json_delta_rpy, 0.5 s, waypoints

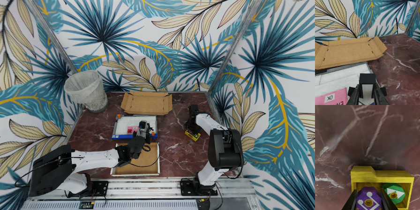R 335 -322 37, 15 -14 -98, -68 -73 0, 34. L 296 -10 160, 92 -29 -25, -30 -95 0, 20. Camera -38 -64 798, 62 -1 -78, -1 -100 1

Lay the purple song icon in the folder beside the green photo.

{"right": {"position": {"x": -7.1, "y": 5.2, "z": -0.5}, "grip": 0.31}, "left": {"position": {"x": -0.1, "y": 0.4, "z": -2.9}, "rotation": {"roll": 0.6, "pitch": 0.4, "yaw": 0.1}, "grip": 0.15}}
